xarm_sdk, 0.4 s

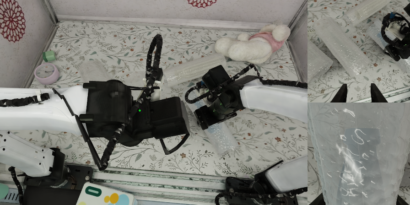R 231 -165 33, 17 9 -98, 47 -88 0, 77. L 140 21 214, 61 -19 -77, -21 -98 7, 35. Camera -121 3 692, 52 4 -85, 8 -100 0
right.set_servo_cartesian([230.6, -164.9, 33.0, 179.9, -10.8, 28.3])
right.set_gripper_position(704)
left.set_servo_cartesian([139.5, 21.2, 214.2, 174.6, -39.4, -8.6])
left.set_gripper_position(324)

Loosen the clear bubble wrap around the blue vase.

right.set_servo_cartesian([230.4, -172.8, 40.3, 179.5, -11.5, 20.9])
right.set_gripper_position(572)
left.set_servo_cartesian([137.4, 19.6, 211.7, 174.7, -39.2, -8.7])
